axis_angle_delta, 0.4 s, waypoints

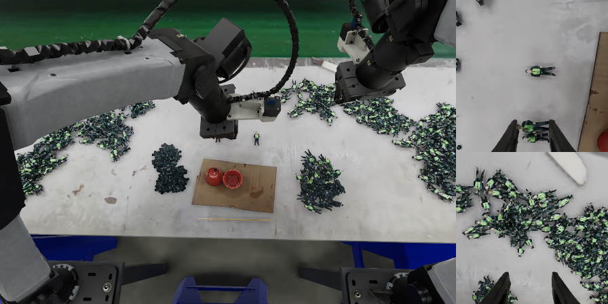R 361 -234 81, 12 3 -99, 20 -98 0, 45. L 311 3 37, 4 -31 -95, -100 1 -4, 33. Camera 58 -4 548, 36 3 -93, 2 -100 -2

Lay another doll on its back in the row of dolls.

right position: 0.0 0.0 0.0; gripper: 4.5
left position: -0.5 0.4 -1.6; rotation: 0.50 0.87 -0.05 2.7; gripper: 2.7
